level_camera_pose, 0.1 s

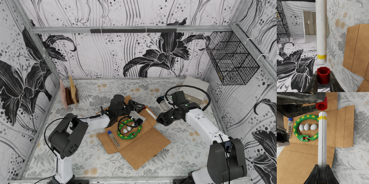R 111 768 424, -56 80 22, 72 34 61, 13. L 22 773 513, 86 33 39, -26 94 -22, 20. Camera 910, 0 78 63, 100 0 0
R528692356444580522572534561013 L506693378586533539474594478020

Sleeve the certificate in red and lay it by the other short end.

R526693357445580521572533561000 L506693378586533540474594478000
